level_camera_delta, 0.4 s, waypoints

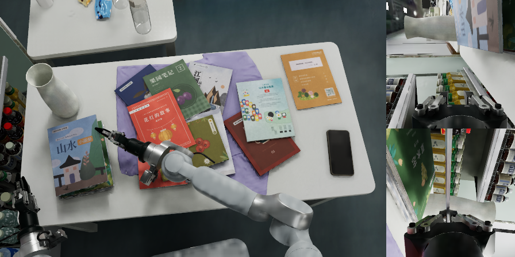R -308 1037 374, -89 10 44, -13 -99 -3, 5. L -522 1024 213, -40 17 90, 7 99 -16, 30. Camera 1133, 0 94 34, 100 0 0

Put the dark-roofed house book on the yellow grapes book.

R500529501500501498495 L506501501499499500501
